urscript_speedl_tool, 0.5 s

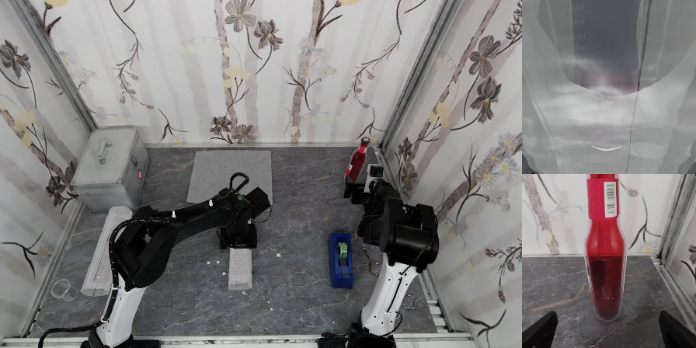R 353 797 626, -1 19 98, 100 2 1, 94. L -60 864 408, 0 100 0, 100 0 4, 62. Camera 891, 1 78 63, 100 -1 0

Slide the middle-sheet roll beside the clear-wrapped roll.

speedl(in_tool([0.000, 0.000, 0.000, 0.00, 0.00, 0.00]), a=5) # right
rq_move(2) # right
speedl(in_tool([-0.001, -0.002, -0.027, 0.00, 0.00, 0.00]), a=5) # left
rq_move(146) # left
